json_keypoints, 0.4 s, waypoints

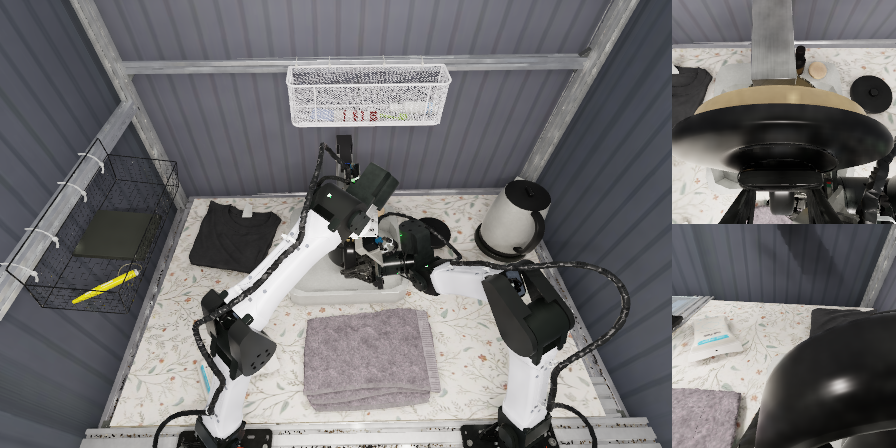R 355 38 148, 1 98 -19, 100 -1 5, 19. L 391 26 286, 65 -1 -76, -2 -100 0, 37. Camera -124 64 888, 64 -1 -77, -2 -100 -1
{"right": {"points": [352.8, -80.0, 169.9, 335.3, 38.0, 146.6, 373.8, 37.8, 148.6]}, "left": {"points": [313.3, 27.9, 376.6, 390.9, -2.5, 285.7, 392.0, 54.7, 285.5]}}

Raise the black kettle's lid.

{"right": {"points": [372.5, -76.4, 146.9, 358.1, 41.1, 124.7, 378.1, 41.8, 124.4]}, "left": {"points": [345.9, 27.9, 350.3, 424.5, 1.3, 259.4, 423.8, 56.3, 259.3]}}
